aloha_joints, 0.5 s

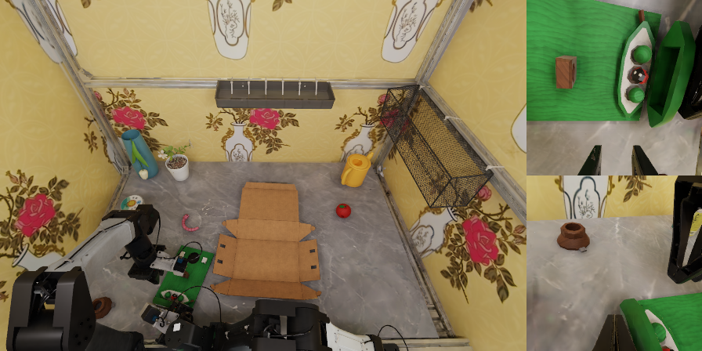R joints 85 134 73 43 25 -2, 123 274 45, 50 82 -30, 87 -47 17, 0. L joints -1 88 58 -72 5 98, 206 287 75, -21 -9 -97, -97 15 19, 23. Camera -68 -16 845, 66 -2 -75, -2 -100 1
[-0.020, 1.541, 1.020, -1.250, 0.092, 1.713, 0.26, 1.478, 2.346, 1.271, 0.745, 0.441, -0.029, 0.00]

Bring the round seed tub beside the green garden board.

[0.006, 1.549, 1.080, -1.304, 0.068, 1.744, 0.25, 1.478, 2.346, 1.271, 0.745, 0.441, -0.029, 0.00]
